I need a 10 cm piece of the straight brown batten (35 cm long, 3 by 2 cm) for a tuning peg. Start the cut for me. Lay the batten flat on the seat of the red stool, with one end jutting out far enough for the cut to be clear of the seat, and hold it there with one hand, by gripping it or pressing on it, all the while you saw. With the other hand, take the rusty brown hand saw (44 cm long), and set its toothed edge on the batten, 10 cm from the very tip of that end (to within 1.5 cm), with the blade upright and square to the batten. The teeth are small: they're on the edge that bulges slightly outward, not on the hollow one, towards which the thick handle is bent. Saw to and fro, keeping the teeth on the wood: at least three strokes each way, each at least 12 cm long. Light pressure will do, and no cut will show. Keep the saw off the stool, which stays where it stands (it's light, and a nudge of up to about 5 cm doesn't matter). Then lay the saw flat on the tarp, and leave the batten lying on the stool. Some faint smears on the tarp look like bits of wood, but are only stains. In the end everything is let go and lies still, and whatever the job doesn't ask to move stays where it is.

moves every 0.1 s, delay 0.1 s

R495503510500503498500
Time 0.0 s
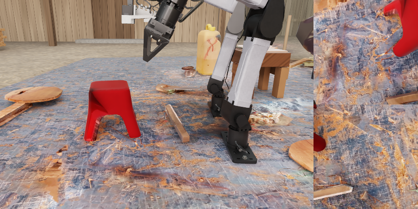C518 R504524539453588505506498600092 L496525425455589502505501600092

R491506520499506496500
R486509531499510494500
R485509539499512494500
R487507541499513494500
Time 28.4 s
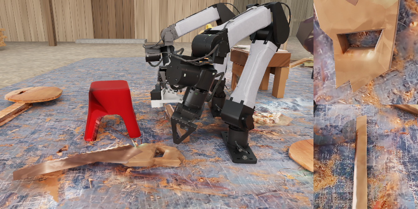C518 R519566488509573432401497485057 L518577412469595510526499597092

R504499498498501498500 L501502501
R503500499
R503501500
hold
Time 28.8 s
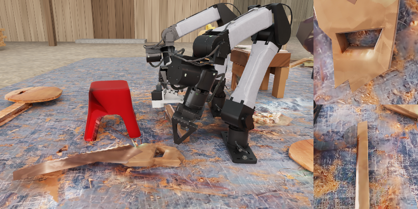C518 R520565487509570430401499486057 L519578413469595508526500597092

hold
hold
R501513501 L497509500
R501525501500499500500 L493517499
R499537501 L490524499501501500500
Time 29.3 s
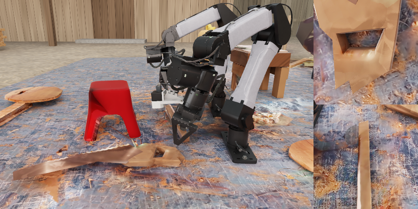C518 R521567487510570430401501486057 L518579413468594508526501597092

R493543501500498503500 L487527497
R490545501500498504500 L486526497
R488533500500498504500 L488517497
R488528500500498506500 L489514497
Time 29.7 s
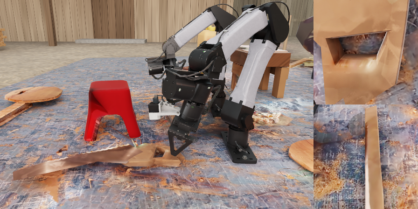C518 R523579487513570430401505486057 L516587413470595509527499596092

R487525500500498506500 L490513497
R491528501500498504500 L492516499
R492526501500498503500 L494515500
R492522501500498504500 L494512499
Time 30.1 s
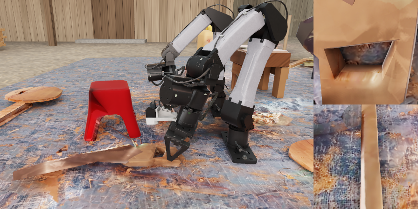C518 R522586487512570430401503486057 L514591413468594509527500596092

R492518500500498504500 L495510499
R493517500500498504500 L496509499
R494516500500498503500 L497510500
R495516500 L498510500
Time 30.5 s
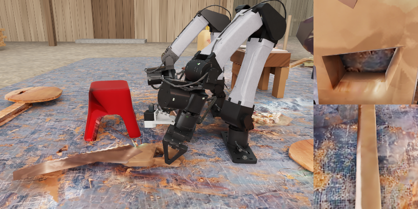C518 R521590487511570430401501486057 L513593413467594508527501596092

R496516500 L498510500
R496515501 L498509500
R497512501 L499507500
R496509500 L500505500
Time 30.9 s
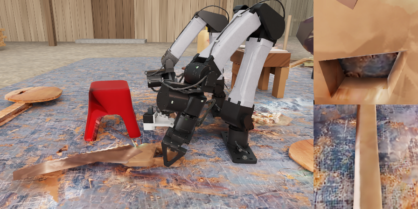C518 R521592487511570430401501486057 L512595413467594508526501596092

R497508500 L500504500
R497507500 L501504500
R498507500 L501504500
R498506500 L501504500
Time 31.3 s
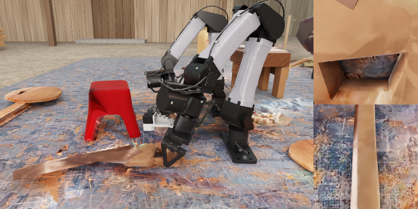C518 R521593487511570430401500485057 L512595413467594508526501596092

R498503500 L500502500
R499502500
hold
hold
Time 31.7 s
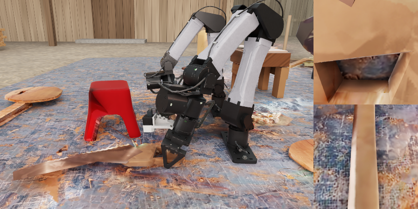C518 R520594487511570430401499484057 L512596413468594509526500596092

R501500501500500499460 L500500500500501500460
R501500501500500499460 L500500500500501500460
R501500500500500499462 L500500499500501500460
R500500500500500499474 L500500499500501500460
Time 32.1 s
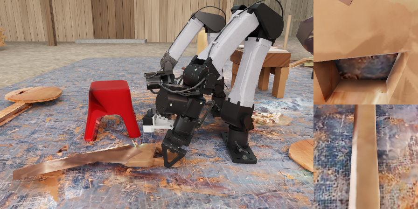C518 R520594487511570430401499484026 L512596413469594509526500596085

R500500500500500500475 L499500500500501500460
R500500501500500500475 L499500500
R500488500 L503493496498501500490
R500477500 L507487492496500500490
R498454499 L509470482489501500490
R493433498 L510452471482501501490
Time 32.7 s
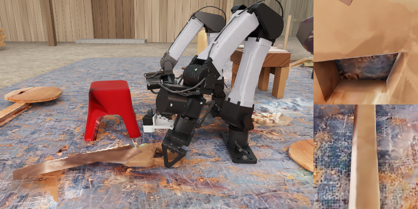C518 R521593487512570430401501484026 L513596413469595508526500596085

R488418496499503503490 L506437464475502502490
R492416494499505500490 L497427461471504504490
R494420492499508496490 L494422463470504505490
R492422490499509494490 L496421466470504503490
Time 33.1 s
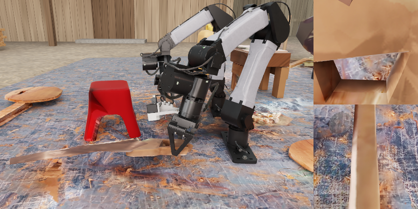C518 R513572487506571430401494486026 L517582404473596489528519594085

R485425485499510495490 L500420470470504502490
R480427483498511495490 L502417471470504501490
R471436481498513495490 L505414472469503501490
R463446479498514494490 L506410473469502501490
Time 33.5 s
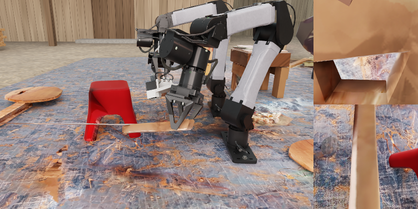C518 R505550484499571429400493494026 L517563396475591467534540585085

R475466484499511494490 L505431480476501503490
R476474485499510495490 L505437483478500504490
R475477486500510497490 L506441485479500504490
R464473483499510500490 L505433485477501504490
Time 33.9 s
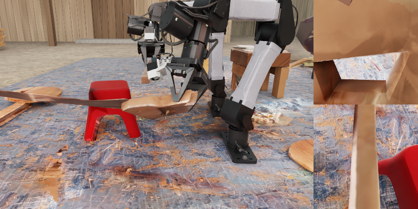C518 R495541479496571429400499505026 L518548391477585452540553575085

R472477486499508502490 L501440486480500507490
R470480486499508502490 L501439486480500508490
R466483484499509503490 L503439487480500507490
R456482480499510504490 L504432487478501507490
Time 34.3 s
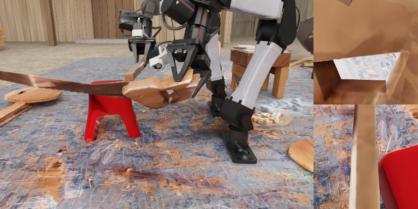C518 R486538476493571430401503512026 L519537389477579443544561566085

R466484484498508505490 L501441488480499509490
R463486483498508506490 L502442489480499508490
R459487483498509507490 L504442490479499507490
R450487479498511508490 L504434491477500508490
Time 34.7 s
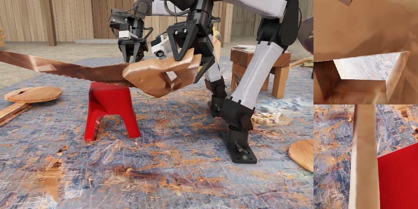C518 R477539472491573432402506519026 L519527388475571435549568555085

R460487482498509509490 L503442490481499510490
R461491483498510509490 L504444491481498510490
R459493482497511509490 L506444493480498510490
R450496479497513510490 L506438495478499510490
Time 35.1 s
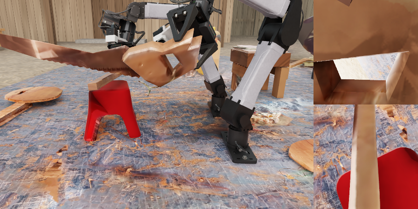C518 R468543469486574434404507527026 L519518388473564428552573544085

R458493482497510511490 L506444494481498512490
R463496485497512511490 L509440496479498512490
R467497486497514512490 L510437498476500512490
R473494488497511512490 L511433504473502513490
